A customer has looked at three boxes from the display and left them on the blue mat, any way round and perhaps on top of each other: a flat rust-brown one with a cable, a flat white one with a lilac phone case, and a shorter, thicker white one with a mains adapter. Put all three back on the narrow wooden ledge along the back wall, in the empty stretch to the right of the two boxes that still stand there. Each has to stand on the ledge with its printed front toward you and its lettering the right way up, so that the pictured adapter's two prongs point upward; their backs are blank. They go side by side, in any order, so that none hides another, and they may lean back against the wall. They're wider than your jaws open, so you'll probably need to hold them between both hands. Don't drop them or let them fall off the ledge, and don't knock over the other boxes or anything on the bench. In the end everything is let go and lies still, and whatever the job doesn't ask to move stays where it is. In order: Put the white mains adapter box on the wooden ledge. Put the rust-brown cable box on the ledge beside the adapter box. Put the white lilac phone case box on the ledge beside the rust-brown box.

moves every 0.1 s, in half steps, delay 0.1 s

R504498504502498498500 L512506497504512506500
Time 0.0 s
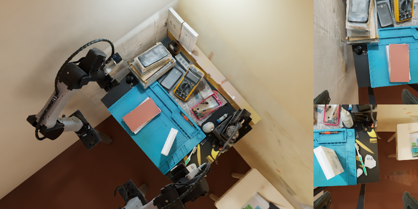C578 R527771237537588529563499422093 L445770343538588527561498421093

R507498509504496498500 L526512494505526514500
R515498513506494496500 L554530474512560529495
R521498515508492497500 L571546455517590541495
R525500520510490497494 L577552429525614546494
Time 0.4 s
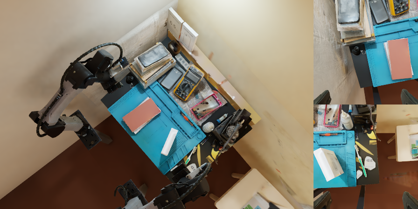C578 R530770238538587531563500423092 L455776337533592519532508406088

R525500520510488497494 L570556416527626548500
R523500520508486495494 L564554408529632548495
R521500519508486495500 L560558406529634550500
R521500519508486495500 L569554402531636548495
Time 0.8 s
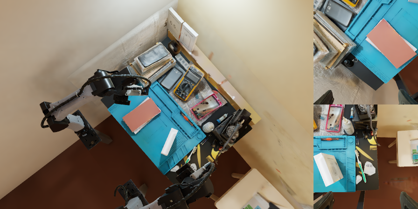C578 R533771240539585535566501425085 L466784322524596512471519406083

R521498517508486495500 L575546401531638542500
R521500517508486495495 L585534399530632536500
R521500517508486495495 L589532398526626532500
R519500517508486495495 L589536396524616530495
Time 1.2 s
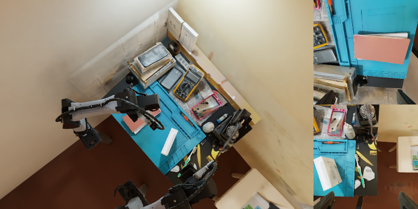C578 R537771241540583539569501428081 L485793301514598512411518458078

R519498515508486495500 L583544395522608528495
R519498515508486495500 L575552393522598526500
R519498515508488495500 L571558391520590523500
R519498515508486495500 L561566394519580521500
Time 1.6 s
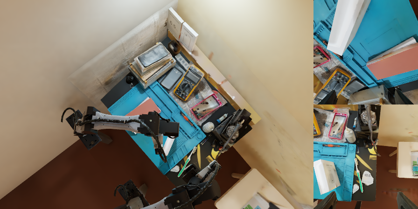C578 R540770242541581543572501430079 L498800284511598515401511503075

R521498515508486495500 L555574397517572521500
R519502513506488494500 L529566426513554519500
R515502511504488496500 L511552453511536517500
R507500509504490496500 L493528484507520513500
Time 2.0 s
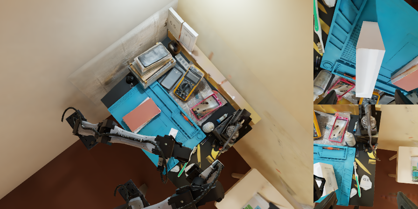C578 R543771243541579546574500433079 L506812269509598518406502534075

R503500508504492498500 L494508498503510508500
R501498508504494498500 L494502504504506506500
R499500508502494500500 L494502504502504506500
R497502508 L492504503504504506500
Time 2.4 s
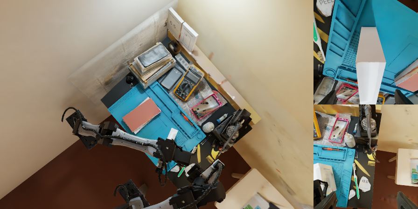C578 R544771243541578546575500434079 L506813268509598518407502538075

R498502506 L490506503502502506500
R498500506 L490506503502502506500
R498500504 L492506501502500506500
L492506501
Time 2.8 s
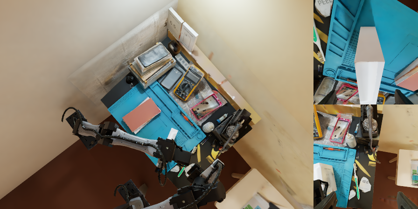C578 R544771243540578548576501435079 L506813268508598519408500539075

L496504502
hold
hold
hold
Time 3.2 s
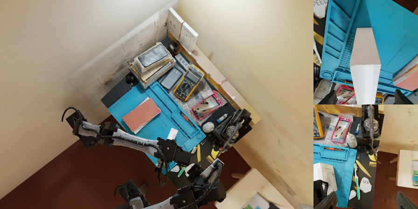C578 R544771244540578548576501435079 L505814268506598519408498539075

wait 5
L508506499498500496500
L516512499498500494500
L520532503499500492494
L521550509499500492494
L515560515498500496493
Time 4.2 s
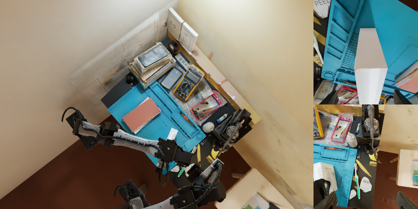C578 R544771244540578548576501435079 L506819268506598520408498539070

L517550519499500492500
L513528515499500492500
L505512510498502494500
L506492504499502492480
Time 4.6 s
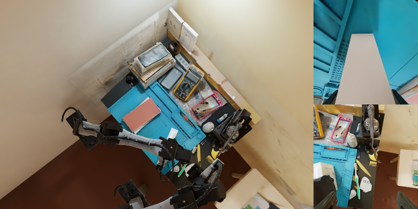C578 R544771244540578548576501435079 L506829271504598520408496538061

L504488504498502494480
L502484504498502494472
L502482504498502494481
L502482504498500494491
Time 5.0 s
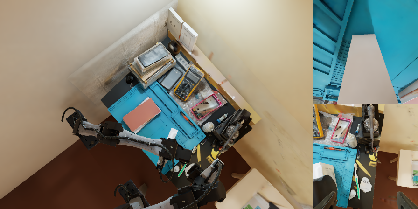C578 R544771244540578548576501435079 L506829271504598520408496538030

L502482504
L502482504
L502482504
L502486502498500496486
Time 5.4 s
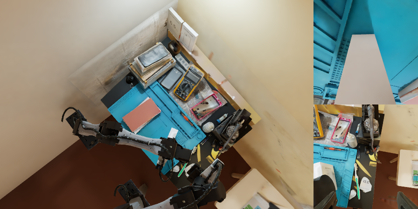C578 R544771244540578548576501435079 L506827272506598519408498538029

L500492498500500498486
L500500498500500500488
L498504498500500502488
L498504498500500502488
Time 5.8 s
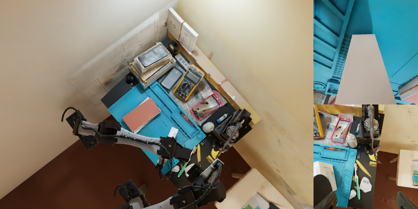C578 R544771244540578548576501436079 L506826272507598519408499538028

R502500502502500498500 L496502500
R504498504 L492500501502500504490
R507500516501490492500 L490478505498484502490
R510500527501482486500 L487456509494470500490
R510502533499474482500 L491428513485434489490
R508508537499468482500 L497410520475402478490
R501514538497464482500 L496396526466376474490
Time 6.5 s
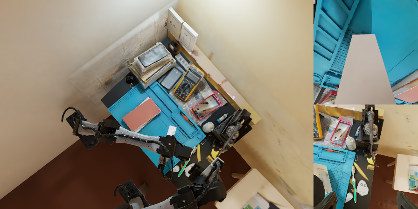C578 R545770246542575551581495441079 L506820274507598517402504517028

R499516538497462480500 L498388526458364471490
R496516536497462478500 L502390524450358473490
R494512536498462476500 L505398522444356474490
R492506536500460474500 L509406521435356478490
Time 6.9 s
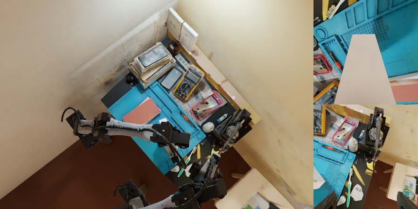C578 R546773249540574555588487454079 L507803280516599505414516451028

R489500537500460472500 L513412519429358479490
R487496539500458470500 L523416518423362483490
R485496543500456470500 L533418516419364483490
R483494547500456468500 L547424515413368486490
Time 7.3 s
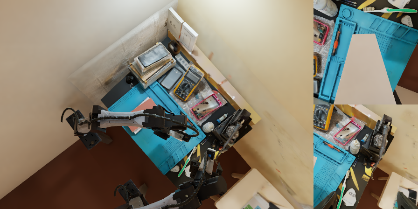C578 R546774253538570560592476470079 L508792287526596489468498405028

R483496551502454468500 L555430516407372488490
R480498557502454468500 L567438519402376491490
R480496561502452468500 L573442521398380495490
R479498569502452470500 L579456521394388503490
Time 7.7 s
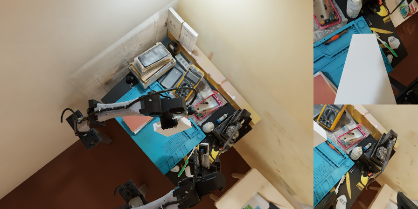C578 R545774260534566567592463489079 L514785294540588473530460414028

R481502573502452470500 L583470524389394509490
R483512581502452472500 L588490528383400518490
R482514585502454474500 L592514532378406524490
R480516593502454474500 L596536540376422530490
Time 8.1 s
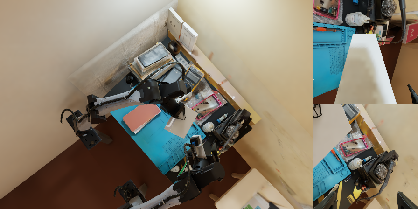C578 R543774271527561574586450509079 L523781301555573459568433470028

R479514599504454472500 L593544546376434528490
R474520613504454472500 L584546568395464507490
R472524624506454474500 L568544585415486488490
R475522601505466482500 L545528577443496482490
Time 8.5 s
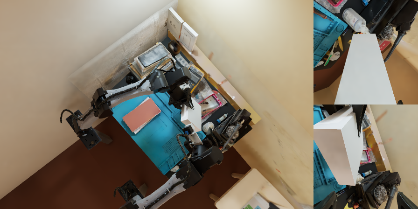C578 R540779287516560578576442529079 L532792313562555444576441526028

R481518569505478490500 L526516564465498484490
R490504533504488494500 L514500523479504487490
R495494518504494494500 L514492499487508489490
R493494514504494496500 L515498487489508491490
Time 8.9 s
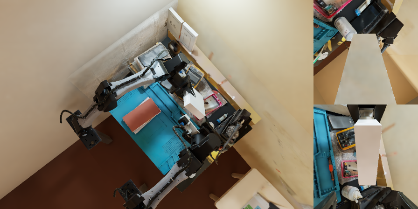C578 R538782294512560579572440534079 L534794323567546441572441537028

R493496514504494498500 L515502487490508493490
R493496512502494498500 L515504489490506493490
R491498511502494498500 L515506491492506495490
R491498509 L513506491494506496490
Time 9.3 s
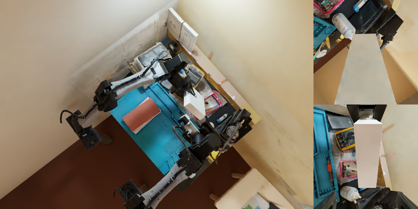C578 R538782295512559580571439535079 L535794323567543439572441537028

R493500508 L509506493496504498490
R498500504 L506498494
L502490496
L502492498
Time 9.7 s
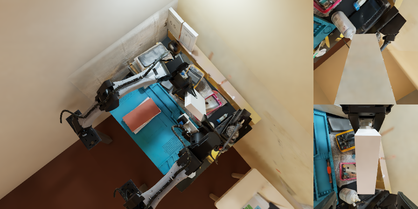C578 R538782296511558580571439535079 L536795322566541437572441537028

L500494500
L500496502
hold
hold
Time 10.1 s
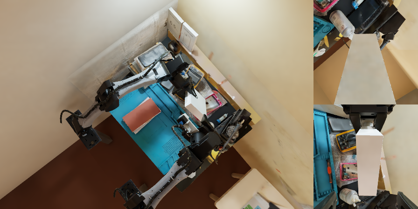C578 R538782296511558580571438535079 L536794322566541437571441537028

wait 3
R501500508502500498500
R503500516504502498500
R504508536506502498492
R502516554506502500492
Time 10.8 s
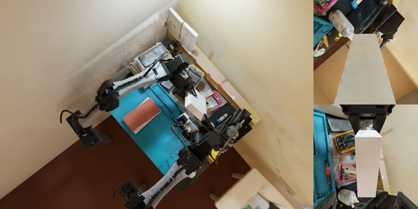C578 R537781299510556582569437535073 L536794322566541437572441537028

R506528561504504502490
R510534559502506502493
R514530553502508502491
R517528549502508500494
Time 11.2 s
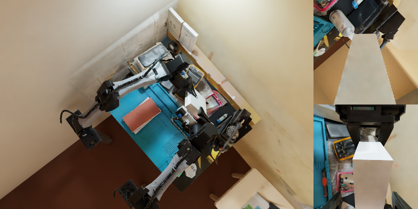C578 R536787308507557582570438536063 L536794322566541437572441537028

R514518533502508500490
R511510517500508502492
R512500505500508500480
R510498501500508500483
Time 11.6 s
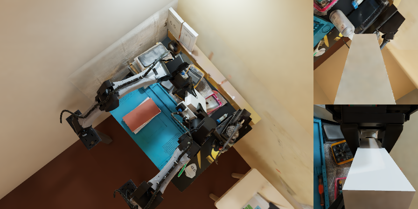C578 R537790312507556582570438536041 L536794322566541437572441537028

R510500501500506500491
R508504499498506500500
R508504499498506500500
R508504499498506500500
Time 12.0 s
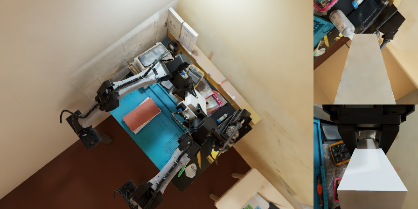C578 R537790312508556582570438535037 L536794322566541437572441537028

R508502501498506500485
R506502500500504502485
R504502500500502502490
R504502500500502500494
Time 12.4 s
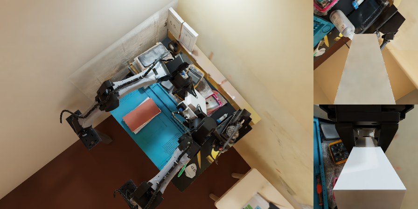C578 R537790312509556582571438535028 L536794322566541437572441537028

R502502500500502500494
R502502500500502500494
R502502500500502500488
hold
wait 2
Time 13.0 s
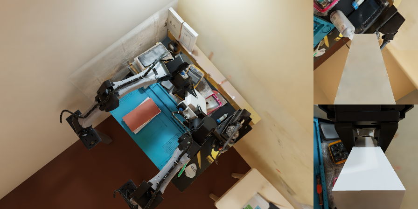C578 R537790312509556582571439534028 L536794322566541438572441537028

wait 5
L498498498500500500505
L498500498
hold
hold
hold
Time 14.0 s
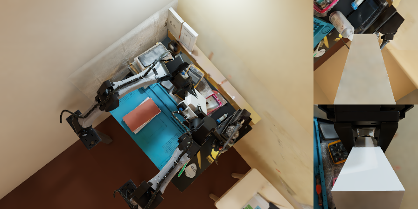C578 R538790312509556582571438534028 L536794322567541438571440537028

L498500498498500500514
L498500498498500502510
L498500498498500502505
R496494500
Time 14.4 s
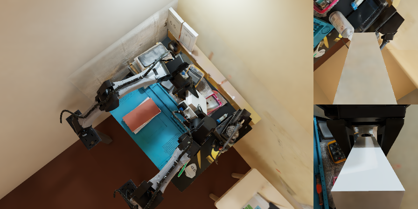C578 R538791312511557581572439533028 L536794322567541438571440537038

R496492500
R496492500
R496494500
R496494500 L494500496498500502517
R496494500 L492502493496502504517
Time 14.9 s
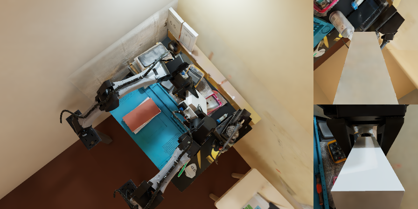C578 R538791312511557581572439533028 L536794322566541437572441537050

R496494500 L471492508493502508519
R496494500 L452484525493502510511
R508492501500502496490 L439470540496502506513
R520492501499508492490 L436462556500500500508
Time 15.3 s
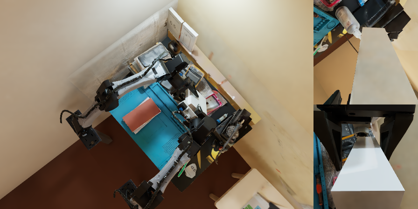C578 R538791312510557582571439534028 L531793323564541435575446539068

R554488504498522470490 L438462552
R586482506496536448490 L445462538504502496500
R602482503488544433490 L451464521504504494500
R602486499481546429490 L453470511504504494500
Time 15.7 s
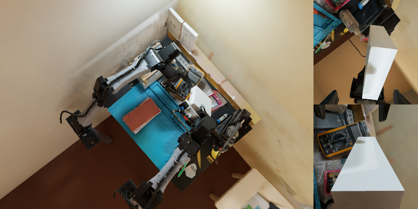C578 R545789312527556578563428529028 L523787332565541437573445540072

R604512503466542442490 L456470505504504494500
R612530508457540455490 L458474503504504494500
R617538520456534469490 L460482499
R611542521457530477490 L462492499
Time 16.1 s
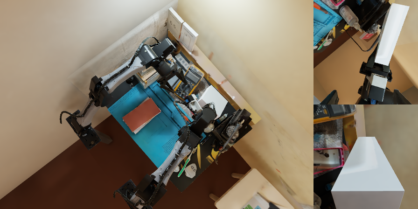C578 R562794317553559561550420535028 L517781332566541437572442538072

R593542522467524486490 L466496500
R581544521474518492490 L470494502
R557534512484514495490 L476496504
R544522507492510495490 L482496505502500498500
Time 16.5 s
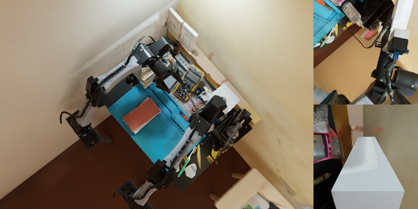C578 R572800323557563552549423540028 L513779332566541437572441537072

R526508498494510496490 L488502505
R522494495498508494490 L492504503
R519490491499508492490 L496504506
R519494489498508494490 L497506508
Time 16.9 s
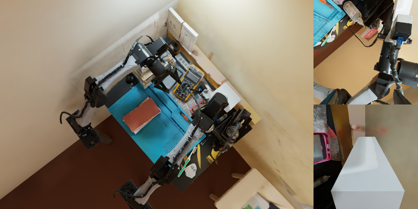C578 R573801324557564552549423541028 L512779331566541437572442537072

R519494489498510494490 L497504508
R519494489498510494490 L497504508
R517494491498508494490 L500504504
R512494495500506496490 L500504502
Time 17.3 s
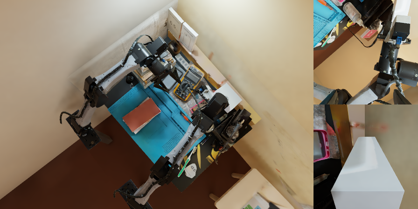C578 R574801323559564549549423541028 L511779332566541437571441537072

R508494501
R504496502
R500498504
R498504504
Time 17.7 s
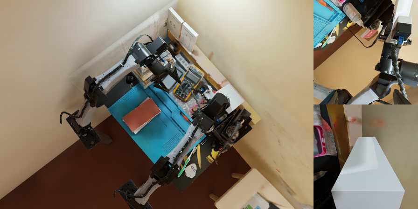C578 R575800322561563549548422540028 L511779332566541437571440537072

R498504504
R498504504
R498502502
R498502502
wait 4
R500514502498498504490
R502524502496498506490
R509542511493498508490
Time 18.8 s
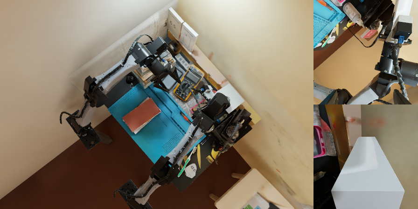C578 R576802323561563548549422540028 L511779332566541437571440537072

R515554517491498509490
R515552519491498509490
R513548515491498511490
R509534509493498510490
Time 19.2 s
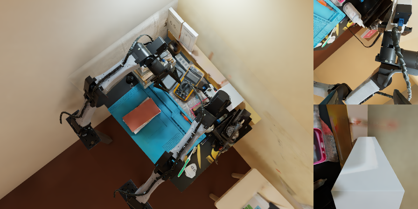C578 R580809327559565547550424541028 L511779332566541437571440537072

R508526507493498508490
R500526500493498508508
R498516498496498506500
R500504500500498502514
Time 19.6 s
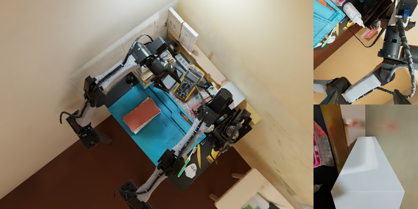C578 R581810329560565547550424541031 L511779332566541437572440537072

R506492506504498496511
R513474511513498487514
R517458515519498479507
R517442513522498475513
